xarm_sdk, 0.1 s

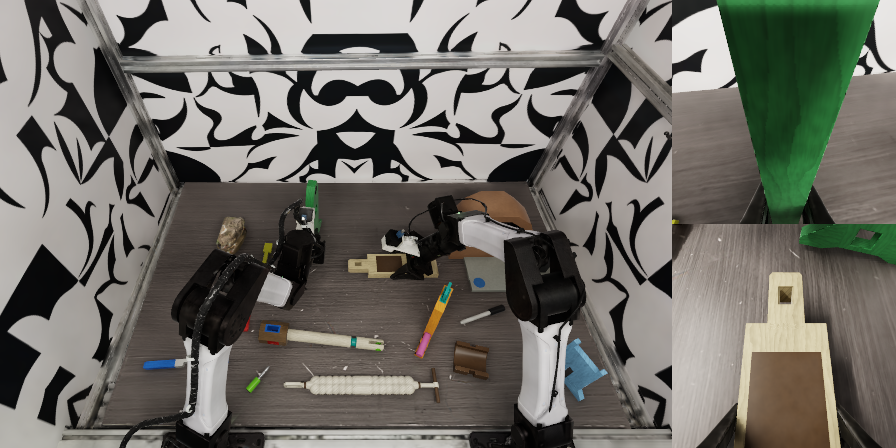R 413 -88 51, 3 71 -70, 100 0 4, 60. L 496 128 82, 93 -14 -33, -15 -99 -2, 20. Camera -126 59 882, 63 0 -78, 0 -100 0
right.set_servo_cartesian([413.3, -88.4, 50.5, 176.7, -45.3, 92.7])
right.set_gripper_position(562)
left.set_servo_cartesian([496.3, 127.8, 82.5, -176.7, -70.7, -11.9])
left.set_gripper_position(188)

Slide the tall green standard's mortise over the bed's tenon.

right.set_servo_cartesian([408.7, -88.9, 29.7, 180.1, -44.5, 89.7])
right.set_gripper_position(437)
left.set_servo_cartesian([468.0, 111.5, 106.1, -181.5, -74.9, -4.2])
left.set_gripper_position(49)
